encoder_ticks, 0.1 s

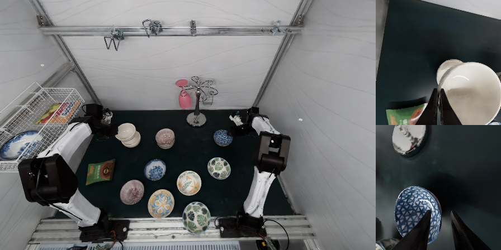R joints -14 125 99 -49 -29 -27, 483 -342 62, 33 42 -84, 35 -89 -31, 39. L joints 7 102 85 -45 5 -3, 438 342 147, 48 -4 -87, 12 -99 11, 6. Camera -62 -61 798, 64 -1 -76, -1 -100 0
1884,3471,3177,1491,1713,1743,39,2125,3204,3011,1536,2106,2008,6

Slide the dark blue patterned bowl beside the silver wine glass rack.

1887,3471,3131,1562,1719,1758,40,2120,3274,2994,1592,2105,1992,0
